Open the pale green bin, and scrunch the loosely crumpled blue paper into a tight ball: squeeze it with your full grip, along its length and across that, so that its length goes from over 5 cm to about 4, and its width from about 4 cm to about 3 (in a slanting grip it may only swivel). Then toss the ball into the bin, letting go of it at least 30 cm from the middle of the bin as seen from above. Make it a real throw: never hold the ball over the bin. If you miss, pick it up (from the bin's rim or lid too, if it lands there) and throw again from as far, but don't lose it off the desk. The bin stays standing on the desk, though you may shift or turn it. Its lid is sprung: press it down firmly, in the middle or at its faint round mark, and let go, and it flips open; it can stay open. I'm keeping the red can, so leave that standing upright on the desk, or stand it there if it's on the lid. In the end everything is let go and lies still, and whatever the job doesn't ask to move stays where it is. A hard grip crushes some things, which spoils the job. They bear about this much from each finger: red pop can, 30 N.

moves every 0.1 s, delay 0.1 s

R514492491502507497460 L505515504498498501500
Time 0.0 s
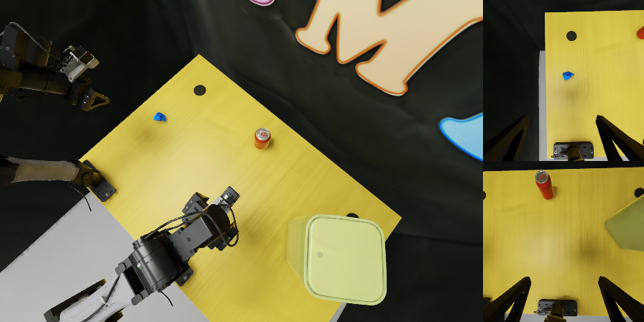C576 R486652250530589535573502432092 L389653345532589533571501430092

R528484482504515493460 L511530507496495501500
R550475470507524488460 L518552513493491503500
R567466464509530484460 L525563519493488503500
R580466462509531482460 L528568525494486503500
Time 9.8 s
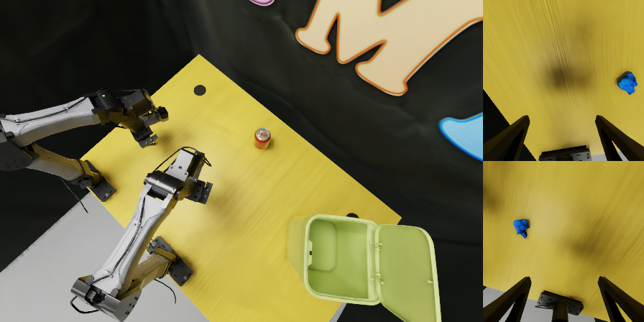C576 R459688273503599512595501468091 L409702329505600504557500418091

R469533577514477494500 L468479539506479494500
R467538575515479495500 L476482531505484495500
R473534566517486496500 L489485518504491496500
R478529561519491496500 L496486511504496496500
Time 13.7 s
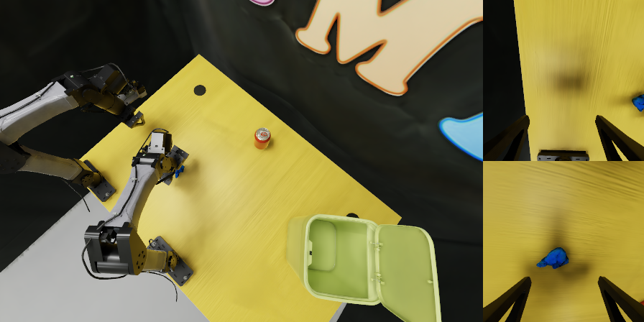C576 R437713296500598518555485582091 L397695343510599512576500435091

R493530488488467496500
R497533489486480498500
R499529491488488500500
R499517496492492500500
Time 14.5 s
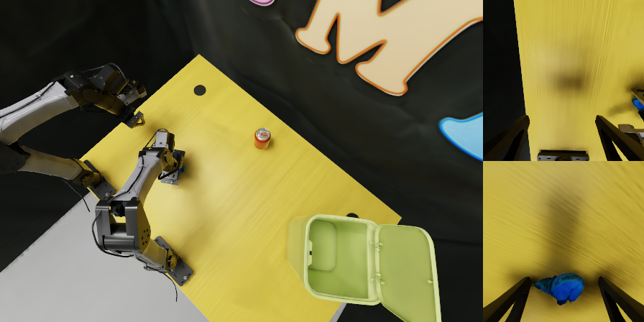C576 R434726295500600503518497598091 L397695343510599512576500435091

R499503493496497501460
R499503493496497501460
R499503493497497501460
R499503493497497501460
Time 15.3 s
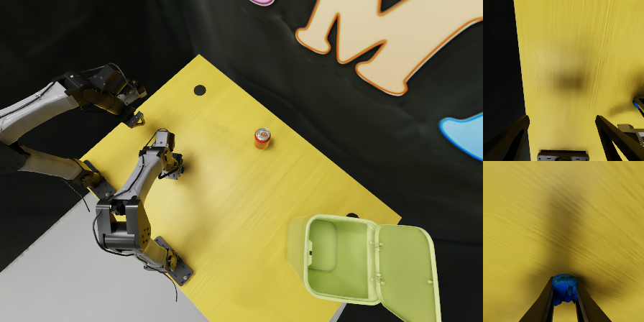C576 R434727295500600502516499599025 L397695343510599512576500435091

R500502494
R500502494
R500502494
R500502494
R500502495
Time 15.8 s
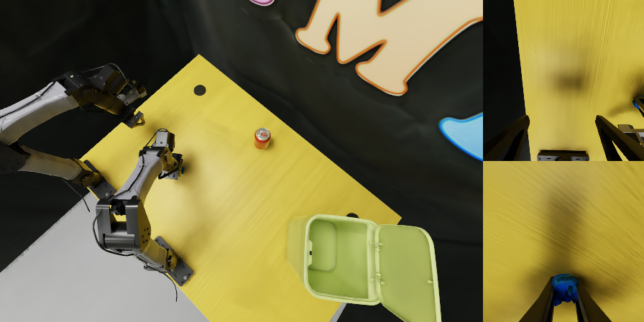C576 R434727295500600501515499599025 L397695343510599512576500435091

R500502496
R500501497
R500501497
R500501497
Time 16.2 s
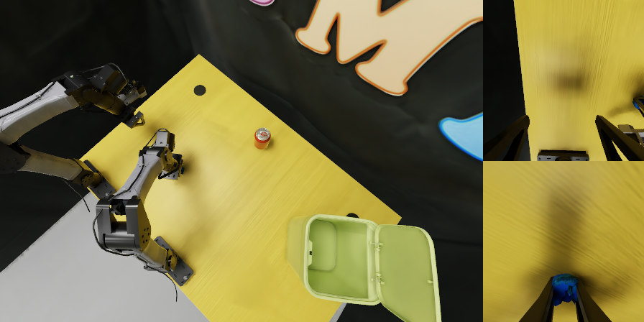C576 R434727294500600500515500599025 L397695343510599512576500435091

R500501498
R500501498
R500501498
hold
R500501498
R499501498
R500501498
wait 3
R500501499499500500540
R500500499499500500540
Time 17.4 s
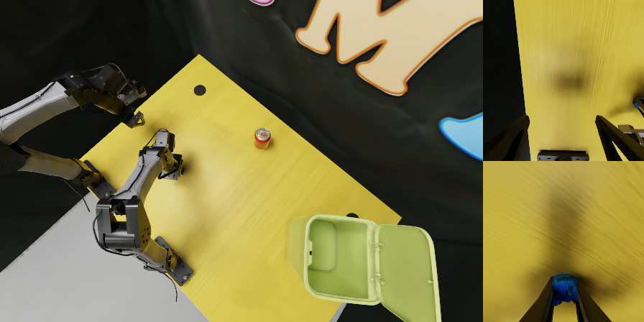C576 R434727294500600500515500599025 L397695343510599512576500435091

R500498499500500500540
R500497505503500500523
R500495508504500500517
R501493513506500500506
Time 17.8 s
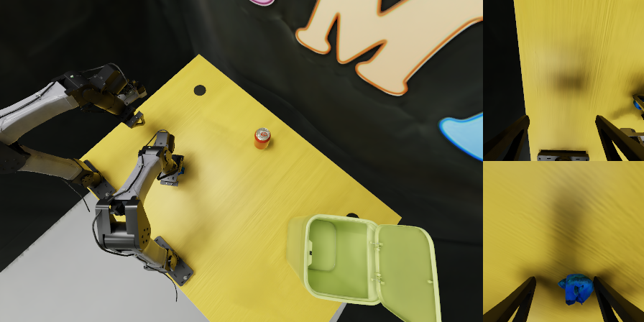C576 R434726290499600493515507599081 L397695343510599512576500435091

R501493516507522499500
R501492516507544499500
R502492516507564498500
R502492516507576497500
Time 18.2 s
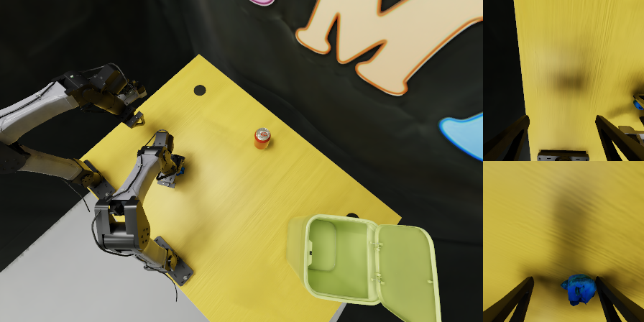C576 R433726290499600493535507593084 L397695343510599512576500435091

R503492516507583497500
R503492516507586497500
R503492517507583497500
R503492517507579497500
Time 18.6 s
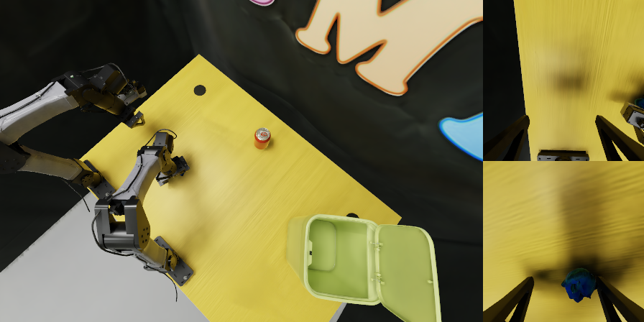C576 R432726289498600493590505543084 L397695343510599512576500435091

R503492518508556497500
R503491519508535498500
R503491520509518499500
R503490520509509499500
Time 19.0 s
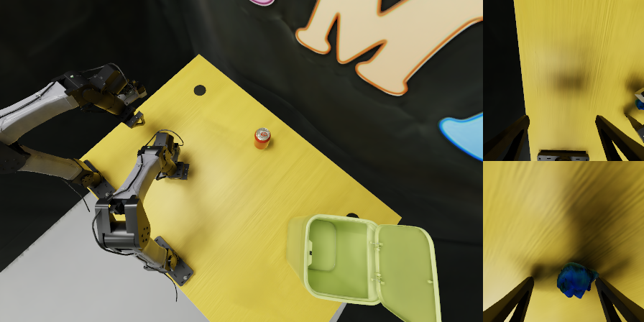C576 R432727288498600492600501492084 L397695343510599512576500435091

R503490520509505499500
R503490520509503499500
R503490520509502499500
R503491520509501499500
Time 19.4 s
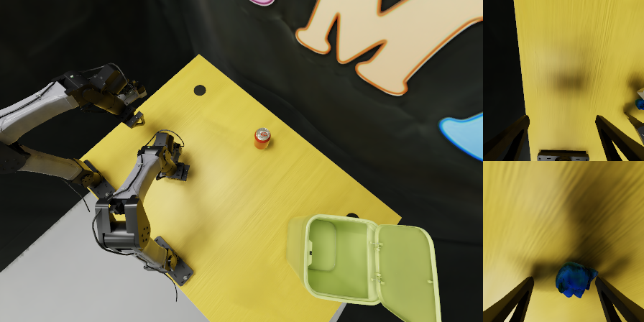C576 R432727289498600492599500486084 L397695343510599512576500435091

R503491518509500499500
R503493514507499499500
R502494508505499499500
R501494505503499500500
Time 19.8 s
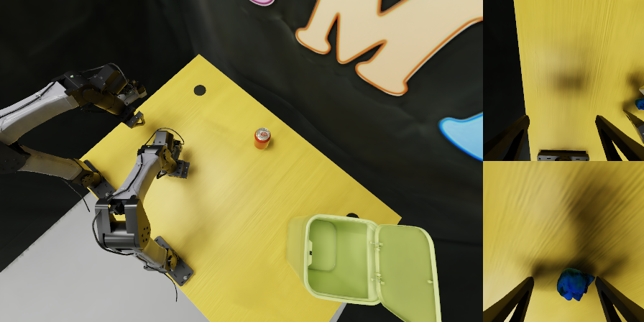C576 R432726292499600497599501485084 L397695343510599512576500435091

R501494503
R501495502
R500496501
R499498500
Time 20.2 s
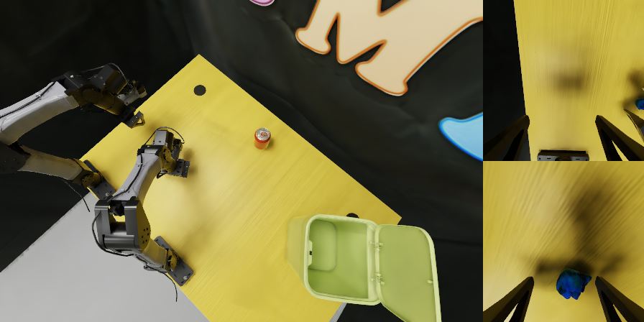C576 R433725293499600499599501484084 L397695343510599512576500435091

hold
hold
hold
R502504497500511500500
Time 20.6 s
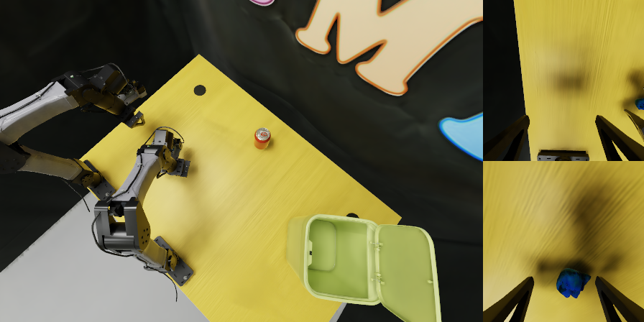C576 R433725294499600500599501485084 L397695343510599512576500435091

R505507496500523500500
R507509495499531500490
R508512493499534500490
R505512491498528500485
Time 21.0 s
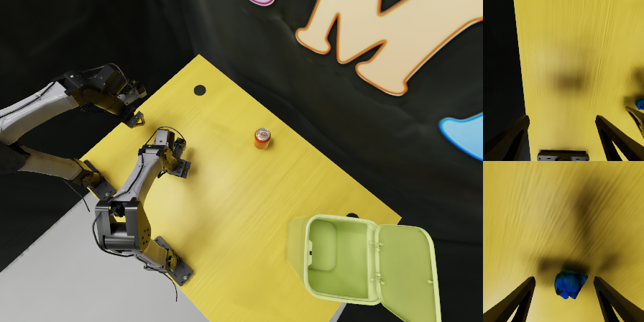C576 R434724295499600501595501469077 L397695343510599512576500435091

R503513490498522500490
R501511491497514500460
R501510491497510500460
R501509491497507500460
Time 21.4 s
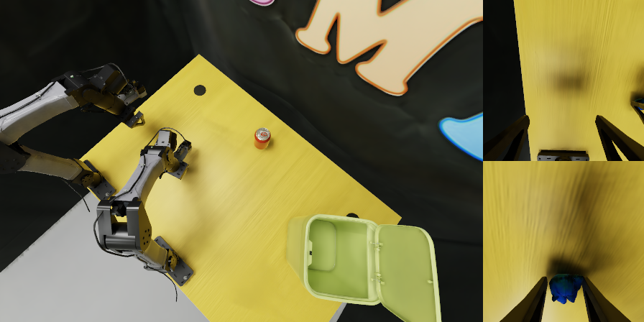C576 R435725295499600502588501453038 L397695343510599512576500435091

R501509491497505500471
R501509491497504500482
R501509491497504500485
R500508492497503500485
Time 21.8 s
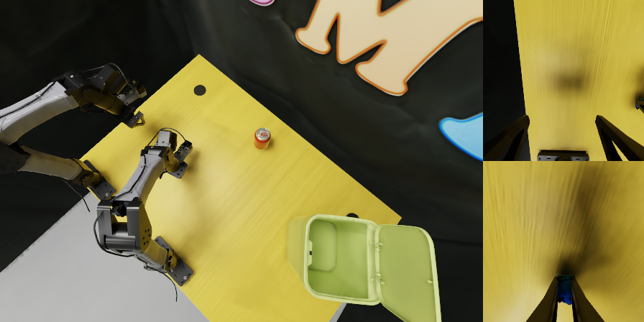C576 R435726294499600502587501450016 L397695343510599512576500435091

R500507492497502500485
R501487489498501500490
R501468485500501500490
R519443480506504499490
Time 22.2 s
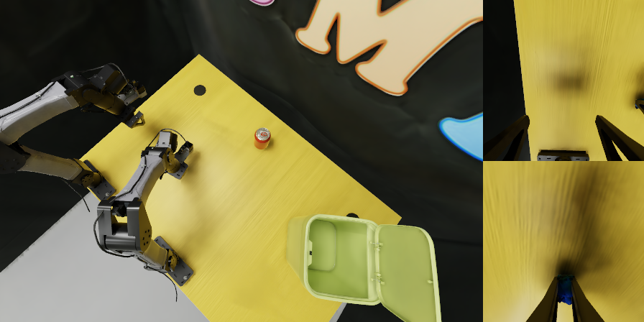C576 R435725294499600502585502448016 L397695343510599512576500435091

R537424478513508498490
R558422473517513496490
R567430468516514495490
R569444461513514493490
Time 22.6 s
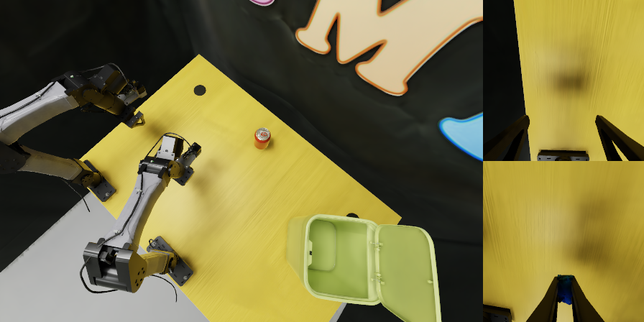C576 R450702288504598520576510436016 L397695343510599512576500435091

R568450458511514491490
R564452453510514489490
R562450450510514487490
R558448445510514484490
